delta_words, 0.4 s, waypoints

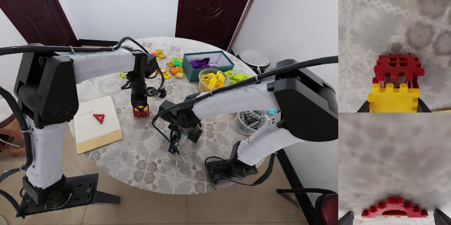R 114 548 284, 15 95 26, -86 0 50, 91. L -96 496 392, -1 100 2, 13 2 -99, 51. Camera 563, 6 81 58, 100 -8 0

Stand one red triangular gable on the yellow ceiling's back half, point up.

R right 0 tipaway 0 close 10 L left 1 down 3 near 2 tipnear 1 tipleft 1 open 16
